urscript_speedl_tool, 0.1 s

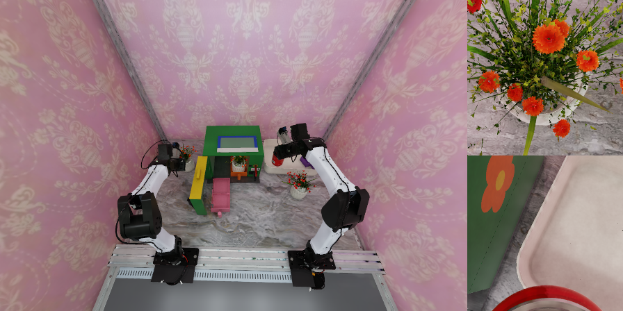R 248 652 553, -22 80 56, 93 1 36, 64. L -303 740 539, 2 77 64, 100 0 -2, 49. Camera 889, 0 78 63, 100 0 0

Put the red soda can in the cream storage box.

speedl(in_tool([0.084, 0.097, 0.075, -0.09, -0.01, 0.14]), a=5) # right
rq_move(116) # right
speedl(in_tool([0.000, 0.000, 0.000, 0.00, 0.00, 0.00]), a=5) # left
rq_move(118) # left
